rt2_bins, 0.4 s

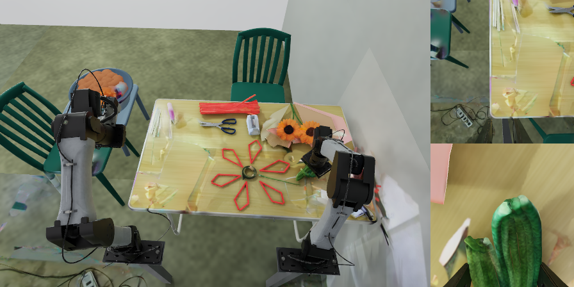R 370 -392 27, 16 -18 -97, -82 -57 -3, 61. L 274 339 331, 48 -3 -87, -1 -100 2, 21. Camera -185 1 985, 57 3 -82, 5 -100 -1

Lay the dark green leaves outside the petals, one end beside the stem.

0 128 128 129 129 127 128 97 128 128 128 128 128 128 195
